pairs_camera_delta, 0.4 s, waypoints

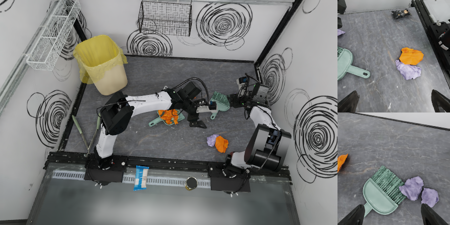R 355 -89 972, -16 -35 92, 98 -17 10, 72. L 180 28 895, 73 46 50, -21 86 -47, 92. Camera 945, 1 -48 -88

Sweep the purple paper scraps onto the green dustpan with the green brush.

R: position x=+0 y=+0 z=+0 rotation rx=+0.1 ry=+0.0 rz=+0.0 grip=+1 | L: position x=+100 y=+101 z=+23 rotation rx=-1.9 ry=+19.1 rz=+20.6 grip=+1
